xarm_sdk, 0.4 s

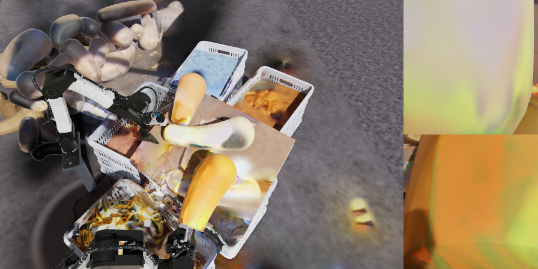R 401 -228 23, 50 85 -18, 86 -51 -1, 53. L 408 241 45, 60 -32 -73, -54 -84 -8, 94. Camera 328 -664 1098, 19 61 -77, 95 -30 0
right.set_servo_cartesian([401.5, -228.0, 22.7, -176.3, -79.6, 55.6])
right.set_gripper_position(479)
left.set_servo_cartesian([408.2, 241.0, 45.1, -173.8, -42.9, -37.3])
left.set_gripper_position(850)

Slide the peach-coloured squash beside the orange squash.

right.set_servo_cartesian([419.1, -217.9, 28.9, -191.7, -79.4, 69.6])
right.set_gripper_position(470)
left.set_servo_cartesian([436.8, 234.7, 51.1, -172.6, -43.3, -35.9])
